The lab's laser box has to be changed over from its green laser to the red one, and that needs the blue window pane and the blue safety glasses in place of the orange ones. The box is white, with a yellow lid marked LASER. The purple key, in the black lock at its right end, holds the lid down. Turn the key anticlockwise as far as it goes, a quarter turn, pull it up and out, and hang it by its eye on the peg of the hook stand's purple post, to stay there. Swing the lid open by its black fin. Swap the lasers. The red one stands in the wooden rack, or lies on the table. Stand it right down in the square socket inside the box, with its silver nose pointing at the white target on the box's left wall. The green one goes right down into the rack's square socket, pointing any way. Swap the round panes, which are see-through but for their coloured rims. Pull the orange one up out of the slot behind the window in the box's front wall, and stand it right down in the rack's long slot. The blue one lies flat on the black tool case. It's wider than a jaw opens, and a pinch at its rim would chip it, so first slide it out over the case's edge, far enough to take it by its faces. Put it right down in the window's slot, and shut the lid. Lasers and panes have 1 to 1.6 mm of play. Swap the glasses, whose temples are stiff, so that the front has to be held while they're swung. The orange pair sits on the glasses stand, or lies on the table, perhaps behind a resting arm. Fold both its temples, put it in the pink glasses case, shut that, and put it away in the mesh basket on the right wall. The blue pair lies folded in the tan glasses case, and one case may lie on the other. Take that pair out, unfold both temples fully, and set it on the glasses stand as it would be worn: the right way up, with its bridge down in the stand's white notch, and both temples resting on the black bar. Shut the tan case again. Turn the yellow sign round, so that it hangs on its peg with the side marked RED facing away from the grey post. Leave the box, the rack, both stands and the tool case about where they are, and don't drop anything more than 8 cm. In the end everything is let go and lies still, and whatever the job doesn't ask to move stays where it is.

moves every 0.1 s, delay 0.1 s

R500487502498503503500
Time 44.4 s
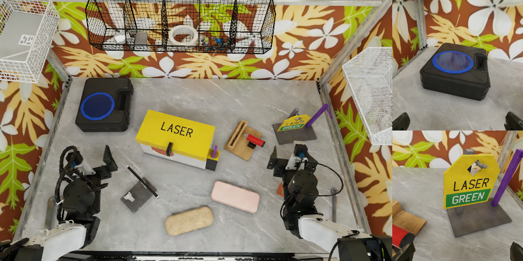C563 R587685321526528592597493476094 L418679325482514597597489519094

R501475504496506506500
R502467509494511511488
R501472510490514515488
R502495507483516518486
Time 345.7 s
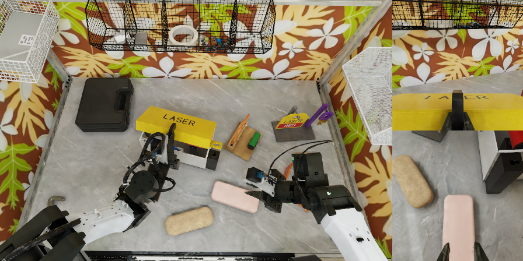C563 R547675294437573527539500592026 L484661331529496595596498470010

L499519484497501502500
L500520486496501502500
L500521488495502502500
L500523487495502502500
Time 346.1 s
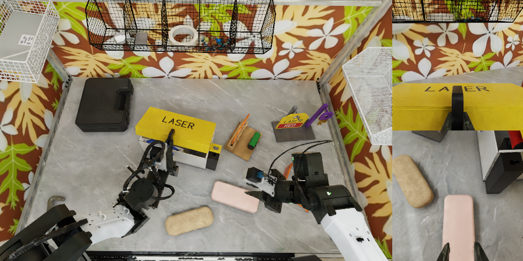C563 R547675294437573527539500592026 L483666328529497596596498471010

L501520489496502502500
L501520490496502502500
L501519491495502502500
L501521491495502503500
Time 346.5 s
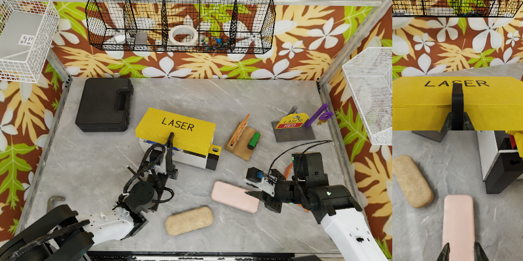C563 R547675294437573527539500592026 L482668326529499596596498471010

L501522490494502503500
L500524490494502503500
L501524490494502503500
L501521492495502503500
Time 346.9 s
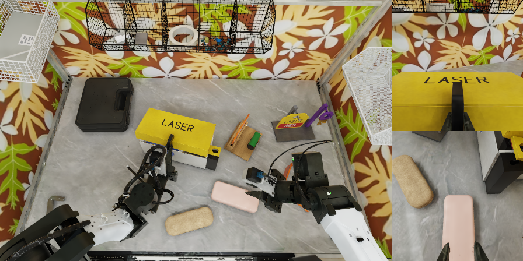C563 R547675294437573527539500592026 L482670325529501596596497471010

L501519493495502503500
L501517493496502503523
L501517493496502503523
L501515494497502503513
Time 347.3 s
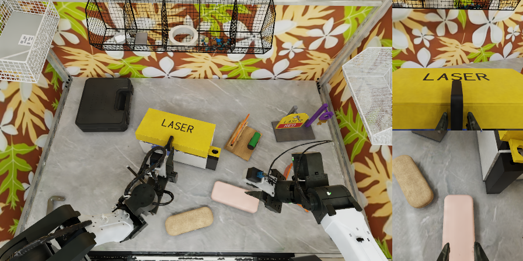C563 R547675294437573527539500592026 L482672324529503596596497471026

L500512496497501502500
L500511496498501502500
L500511496498501503500
L500510496498501503500
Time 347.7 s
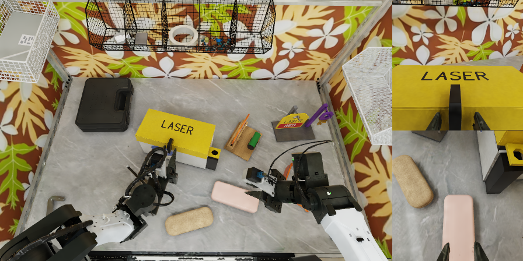C563 R547675294437573527539500592026 L482673324530504595595497470032

L500509496498501503500
L500509496498501503500
L500509496
L499508497
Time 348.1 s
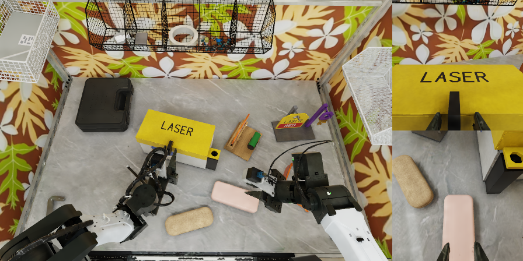C563 R547675294437573527539500592026 L483673324530505595595497470032

L499507497
L499507497
L500507496
L499507497
L499507497
L499507497
L499507497
L500507497
L500506497
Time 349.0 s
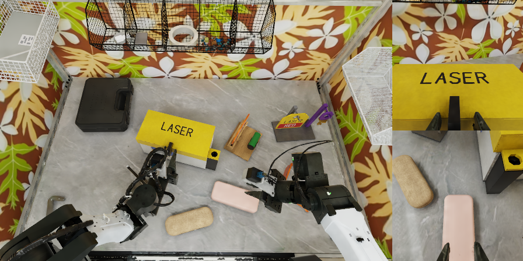C563 R547675294437573527539500592026 L482674324530505595595498470032

L500505498
L500504498
L501504498
L501504498
L501504498
L501504498
L501504498
L501504498
L501504498
L500503498
hold
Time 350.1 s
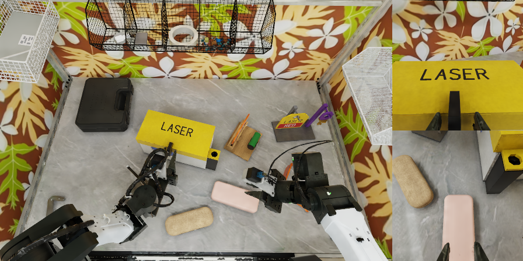C563 R547675294437573527539500592026 L482675323530506595595498470032

hold
hold
hold
R496511501500500500540 L497494488
R492522502500500500540 L493490476
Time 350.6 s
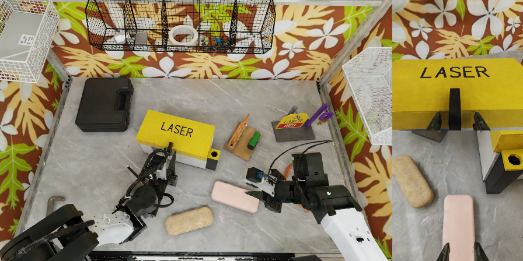C563 R547675294437573527539500592036 L482676323530507595595499470032

R488535502499500500540 L483484475497500501500
R486542504499500499529 L473477482494499501500
R488537507501500499519 L471482490491498502500
R493530510503501499505 L465494495485499506500
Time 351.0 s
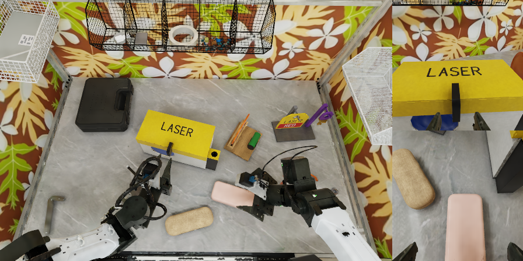C563 R543686292436573523538504593091 L478668315532506594595497468032

R496525511504502499500 L462507498478501510500
R498522509504501499500 L464509499477502511500
R499516506503501499500 L469504497478504509500
R500508505503501499500 L476506495479505508500
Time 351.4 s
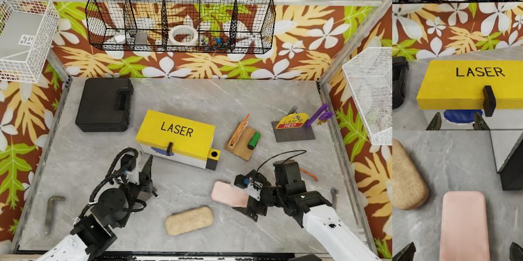C563 R542694294436573525538503592093 L464663315529521593596498471032

R500504504 L478508494480505507500
R500504502 L485505493485505505500
R500505500 L488501494488504504500
R501505499 L490496495491504503500
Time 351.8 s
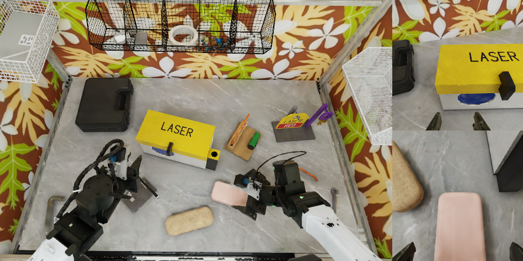C563 R541694295436572527539501592093 L457665314529537588595498470032

R501505499 L489491497493503502500
R501505499 L490487498496502501500
R501505499 L491487497497502501500
R501505499 L494487498
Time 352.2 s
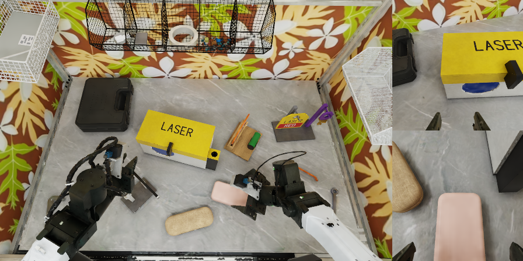C563 R541694295436572527539500592093 L454666313529545584595498468032

R501505499 L493486499499502500500
R501505499 L492484500499501500500
R501504499 L492483500
R500503499 L495483500
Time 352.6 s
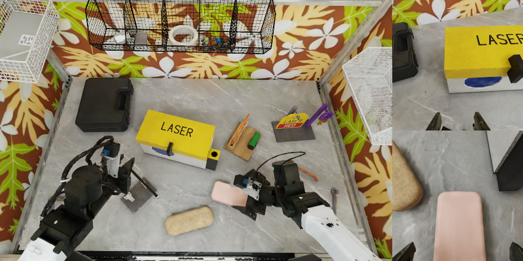C563 R542694295437573527539500592093 L452666312529550582595498468032

L497485500
L498485501
L498484502
L498483502503500499500
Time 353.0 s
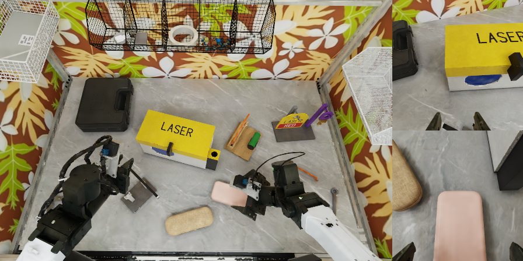C563 R542695295437573527539500592093 L451667312530551581594497467032

L498483502503500499500
L498483502504500499500
L497484502504500499500
L497484502504500499500
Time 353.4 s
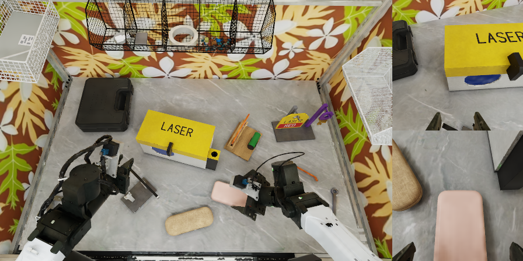C563 R542695295437573527539500592093 L452666312530551581594497467032

L497484502504500499500
L498484502504500499500
L498484502504500499500
L497484502504499499500
R500505500 L497484502504499499500
R500511500499499500500 L497484502504499499500
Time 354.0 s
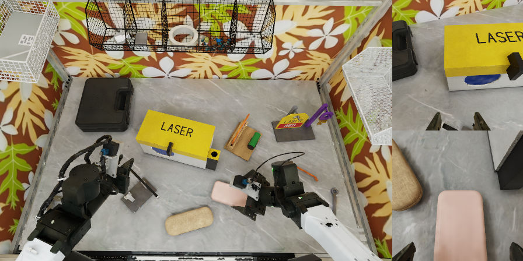C563 R542695295437573527539500592093 L451666312530551580594498466032

R500514500 L497484502504499499500
R500512501 L497484502504499499500
R499508502 L498485503503499499500
R499503503 L498490502
